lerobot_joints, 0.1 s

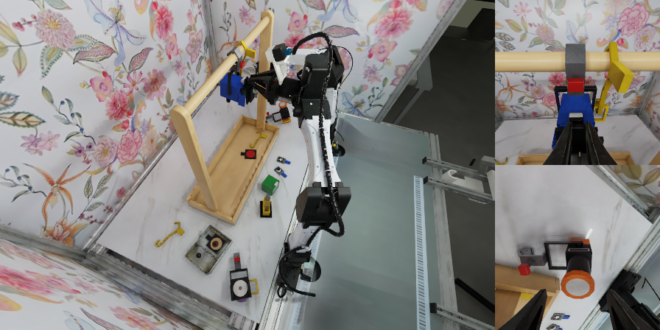R joints -12 104 89 -86 11 51, 278 -394 150, -22 -15 -97, -85 -45 26, 69. L joints -67 97 109 -15 -64 -4, 297 -29 495, 100 -5 -1, -5 -100 1, 17. Camera 92 508 883, 22 -52 -83, -92 -38 -1
{"right_j1.pos": -11.7, "right_j2.pos": 103.5, "right_j3.pos": 89.0, "right_j4.pos": -86.3, "right_j5.pos": 11.2, "right_j6.pos": 51.2, "right_grip.pos": 75, "left_j1.pos": -67.4, "left_j2.pos": 96.7, "left_j3.pos": 108.7, "left_j4.pos": -15.4, "left_j5.pos": -64.5, "left_j6.pos": -3.8, "left_grip.pos": 19}

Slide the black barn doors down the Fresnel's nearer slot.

{"right_j1.pos": -11.7, "right_j2.pos": 103.5, "right_j3.pos": 89.0, "right_j4.pos": -86.3, "right_j5.pos": 11.2, "right_j6.pos": 51.2, "right_grip.pos": 74, "left_j1.pos": -67.4, "left_j2.pos": 98.6, "left_j3.pos": 116.1, "left_j4.pos": -19.8, "left_j5.pos": -64.4, "left_j6.pos": -3.5, "left_grip.pos": 11}
